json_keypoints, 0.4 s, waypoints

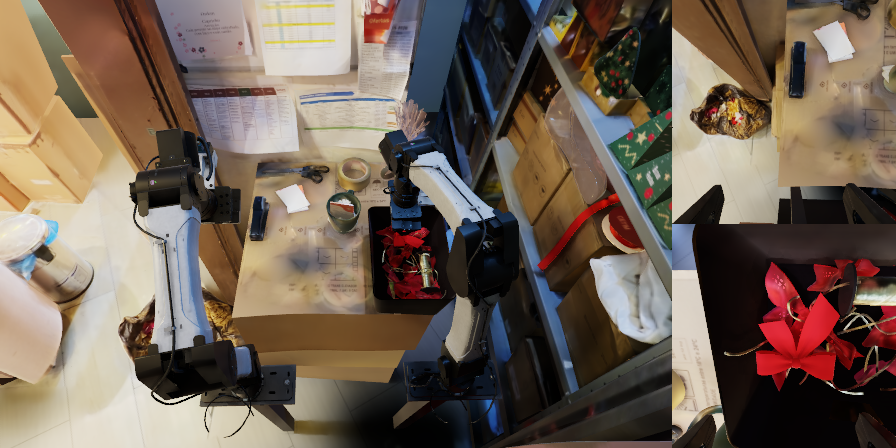R 358 -139 152, 11 -8 -99, -99 1 -11, 89. L 277 272 303, 48 4 -88, 2 -100 -3, 79. Camera -172 39 921, 55 -1 -83, -2 -100 0
{"right": {"points": [344.1, -129.4, 270.4, 412.0, -139.3, 157.8, 303.5, -138.7, 145.3]}, "left": {"points": [219.4, 267.1, 407.9, 277.7, 222.1, 301.0, 276.0, 321.1, 304.3]}}

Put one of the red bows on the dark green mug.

{"right": {"points": [344.7, -126.6, 252.8, 407.5, -139.6, 137.8, 299.2, -136.4, 129.6]}, "left": {"points": [219.0, 274.4, 408.5, 271.6, 224.8, 300.5, 270.3, 324.1, 300.0]}}
